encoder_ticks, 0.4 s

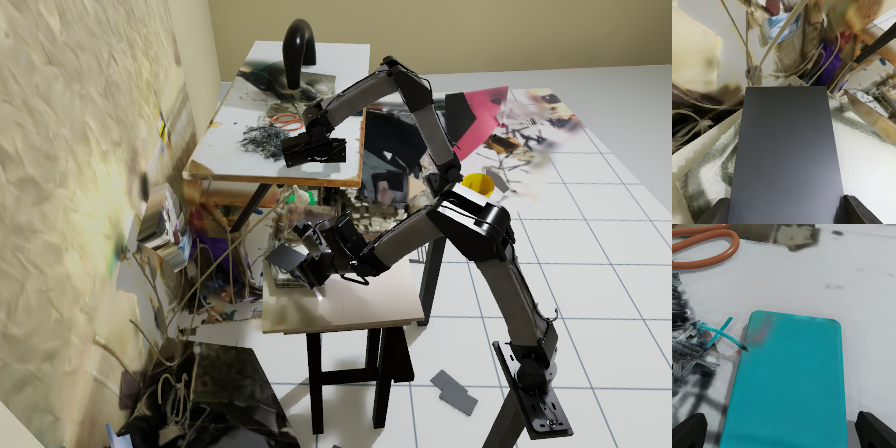R joints 6 118 91 -73 54 104, 368 -403 123, -3 -81 -59, -100 4 0, 92. L joints -37 124 71 19 3 0, 441 -35 42, 62 -53 -57, -64 -76 1, 67. Camera 440 771 882, -7 -75 -66, -100 10 0
2117,3391,3085,1213,2659,3230,92,1622,3455,2850,2263,2079,2048,67

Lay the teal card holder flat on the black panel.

2117,3391,3084,1214,2660,3229,92,1622,3456,2850,2264,2079,2048,27
